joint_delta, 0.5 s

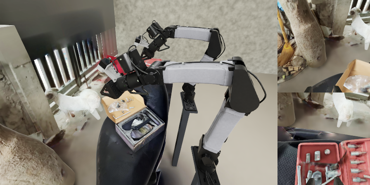R joints -22 70 70 -47 -6 -21, 324 -337 251, 67 -14 -73, -4 -99 16, 25. L joints -18 84 74 -20 0 0, 434 96 276, 83 -25 -50, -30 -95 -2, 27. Camera 235 607 625, 9 -82 -56, -99 -11 0

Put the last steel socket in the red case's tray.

R491469540394487488501 L500500500500500500501
